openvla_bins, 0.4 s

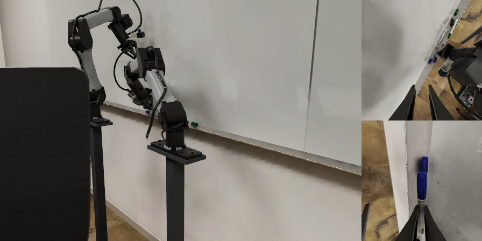R -155 -67 1584, 39 64 66, 57 -73 37, 13. L -233 -330 1602, 53 81 25, -32 47 -83, 26. Camera 330, 0 -98 -22

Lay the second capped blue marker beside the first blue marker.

128 127 128 128 128 128 0 128 128 128 129 129 128 70
